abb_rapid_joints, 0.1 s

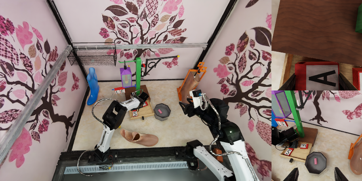R joints 12 38 63 -48 -9 -3, 217 -227 361, 85 35 -39, 38 -93 0, 54. L joints -39 123 87 -39 -25 -54, 395 73 38, 45 20 -87, 33 -94 -5, 65. Camera -137 84 911, 64 -3 -77, -4 -100 0
T_ROB_R: MoveAbsJ [12.4,37.7,63.0,-48.1,-9.1,-3.1], vmax, fine, tool0;
T_ROB_R: g_MoveTo 54.5;
T_ROB_L: MoveAbsJ [-39.2,123.5,87.0,-38.7,-24.7,-54.1], vmax, fine, tool0;
T_ROB_L: g_MoveTo 65.3;

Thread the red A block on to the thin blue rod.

T_ROB_R: g_MoveTo 54.3;
T_ROB_L: MoveAbsJ [-39.2,121.2,89.3,-41.1,-24.4,-54.2], vmax, fine, tool0;
T_ROB_L: g_MoveTo 24.1;
